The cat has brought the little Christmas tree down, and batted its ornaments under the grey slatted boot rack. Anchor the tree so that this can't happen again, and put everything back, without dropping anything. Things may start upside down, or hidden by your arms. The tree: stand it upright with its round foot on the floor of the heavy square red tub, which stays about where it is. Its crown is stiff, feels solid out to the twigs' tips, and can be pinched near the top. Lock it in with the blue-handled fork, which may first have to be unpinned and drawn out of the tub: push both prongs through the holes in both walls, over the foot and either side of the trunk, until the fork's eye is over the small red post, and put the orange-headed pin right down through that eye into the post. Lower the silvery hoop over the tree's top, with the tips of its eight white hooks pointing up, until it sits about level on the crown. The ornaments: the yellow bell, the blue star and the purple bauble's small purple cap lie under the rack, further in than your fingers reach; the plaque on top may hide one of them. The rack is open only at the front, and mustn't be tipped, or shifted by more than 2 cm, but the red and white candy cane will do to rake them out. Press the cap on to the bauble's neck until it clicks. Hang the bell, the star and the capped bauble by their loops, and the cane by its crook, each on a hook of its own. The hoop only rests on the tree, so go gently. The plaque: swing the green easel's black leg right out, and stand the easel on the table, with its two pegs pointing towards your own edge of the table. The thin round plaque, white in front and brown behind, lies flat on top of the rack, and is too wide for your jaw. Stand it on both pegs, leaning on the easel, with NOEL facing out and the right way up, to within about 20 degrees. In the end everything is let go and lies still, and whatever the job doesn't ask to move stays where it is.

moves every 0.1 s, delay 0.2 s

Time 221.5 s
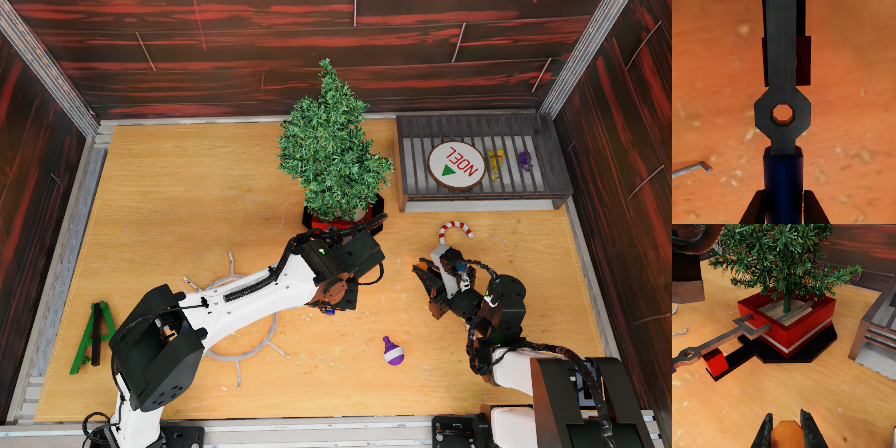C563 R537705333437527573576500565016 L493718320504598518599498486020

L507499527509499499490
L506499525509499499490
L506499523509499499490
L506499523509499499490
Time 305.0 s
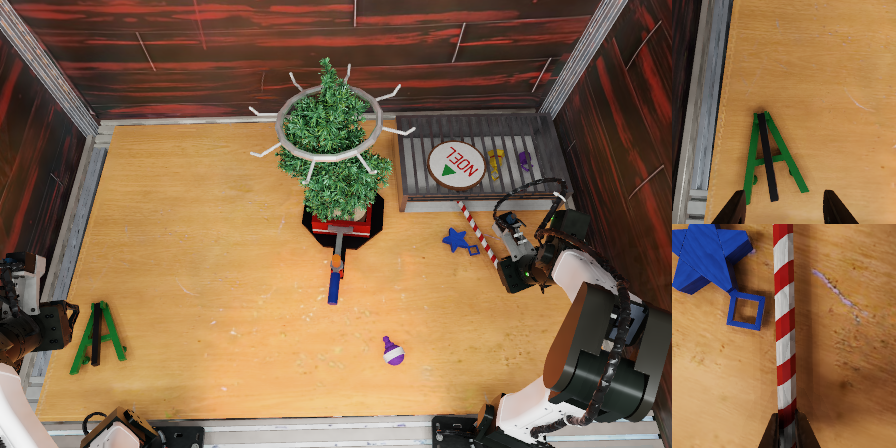C563 R586728342483592534592503538010 L383683304496582557600500507042

R508498529500503497490
R508498527500503497490
R508498527499502497490
R507498526499502497490
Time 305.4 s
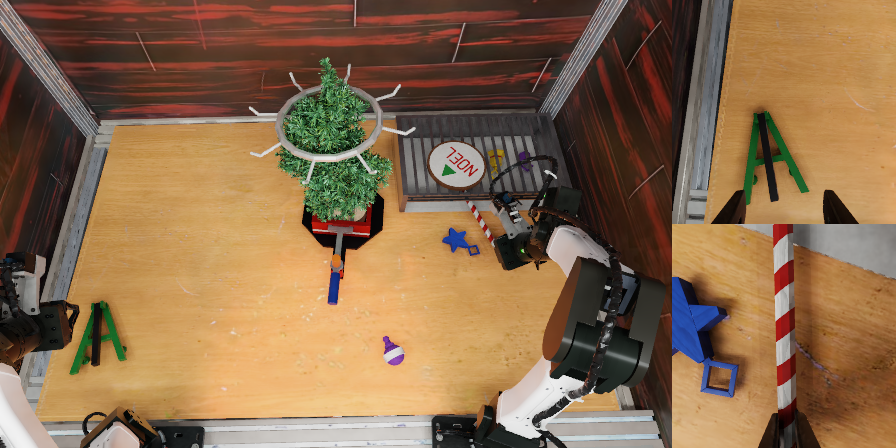C563 R586728352483592535593503537010 L383683304496582557600500507042

R507498524499502497490
R507499521499502497490
R507499519499502497490
R507499516499502497490
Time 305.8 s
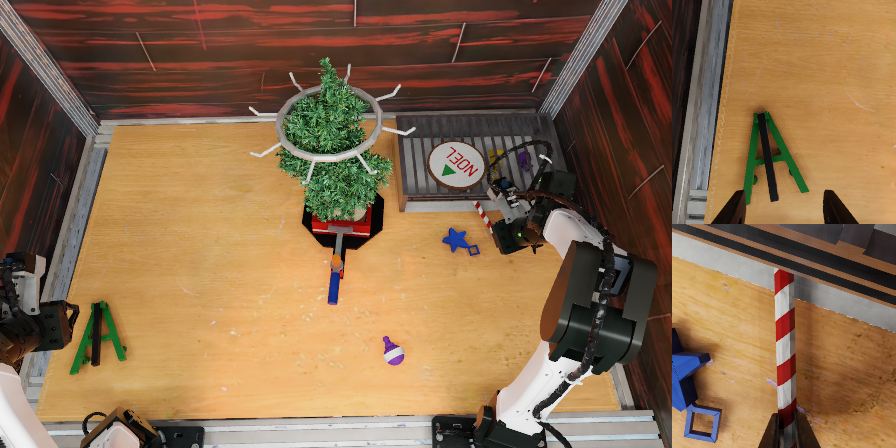C563 R586728359484592535593503537010 L383683304496582557600500507042

R506499514499501497490
R506499511499501497490
R507499509500501496490
R507499507500501496490
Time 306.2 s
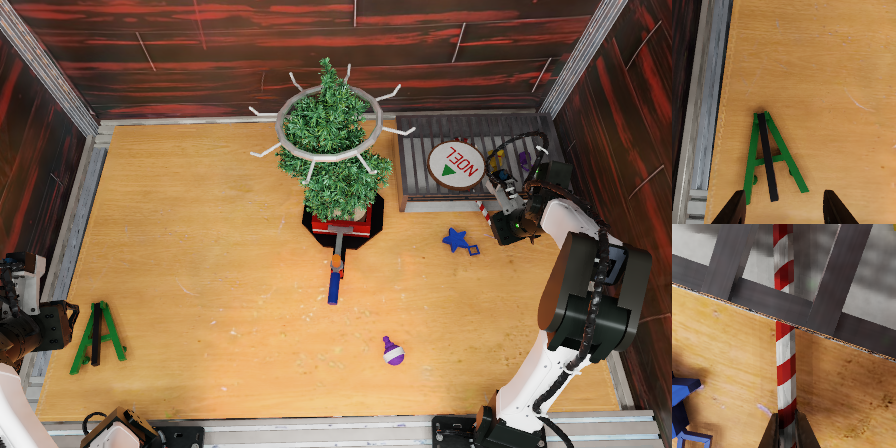C563 R586728363484592534593503537010 L383683304496582557600500507042

R507498506500501496490
R507498506500501497490
R507498505500501497490
R510498505500501497490
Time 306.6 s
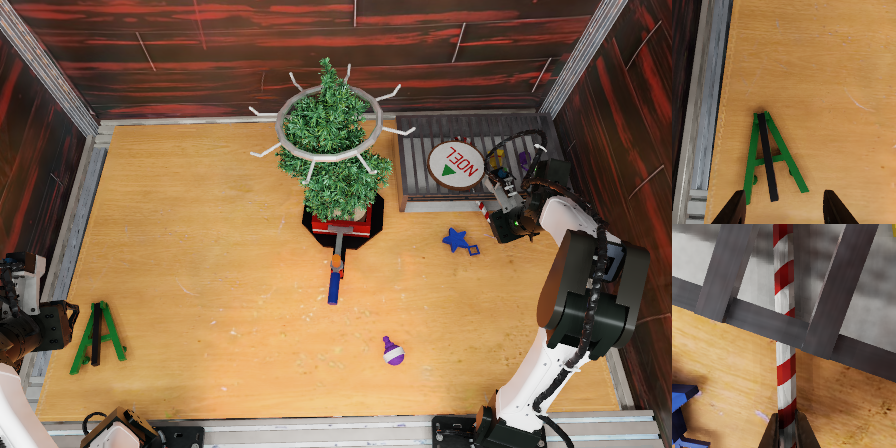C563 R586728364484593534593503537010 L383683304496582557600500507042

R513499505500501497490
R520499505500501497490
R526499504499501496490
R532499503499501496490
